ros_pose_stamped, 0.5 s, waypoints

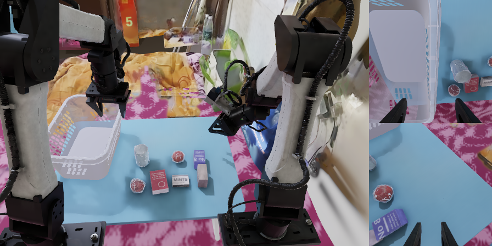R 356 -175 89, 36 59 -72, 81 -58 -8, 25. L 342 136 172, -1 0 -100, -14 -99 0, 61. Camera -249 0 666, 73 -9 -67, -9 -100 4
right_pose: {position: {x: 0.3563, y: -0.1750, z: 0.0886}, orientation: {x: -0.833, y: -0.409, z: -0.314, w: 0.201}}
right_gripper: {position: 0.0251}
left_pose: {position: {x: 0.3420, y: 0.1363, z: 0.1722}, orientation: {x: -0.998, y: 0.070, z: 0.007, w: 0.000}}
left_gripper: {position: 0.0610}

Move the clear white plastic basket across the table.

right_pose: {position: {x: 0.4429, y: -0.1908, z: 0.0678}, orientation: {x: -0.597, y: -0.600, z: -0.475, w: 0.242}}
right_gripper: {position: 0.0151}
left_gripper: {position: 0.0606}
